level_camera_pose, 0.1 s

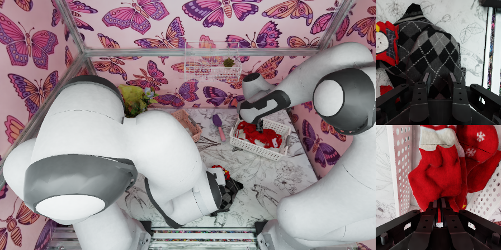R 374 768 608, 36 93 -10, 25 0 97, 4. L 95 815 282, 31 95 2, 11 -2 -99, 30. Camera 890, 0 77 64, 100 0 0
R593692402536593490525500597004 L524704320531595502511498401030

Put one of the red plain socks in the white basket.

R593692402536593490524500597044 L524704321531595502511498401030
